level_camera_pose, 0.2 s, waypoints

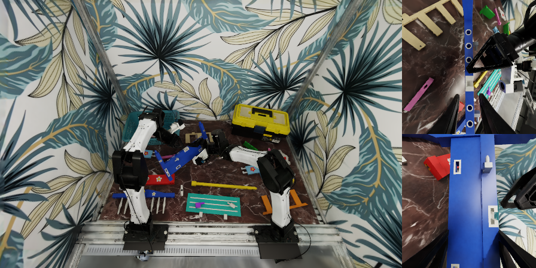R -29 765 497, -89 43 16, -34 -85 41, 78. L -98 705 492, 63 77 0, 62 -51 -60, 36. Camera 893, 2 78 63, 100 -2 0
R493691374411543516466415541078 L476676373563577500562449440036

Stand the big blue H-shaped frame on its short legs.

R493691374411543516466415541037 L479680373565576501562448442036
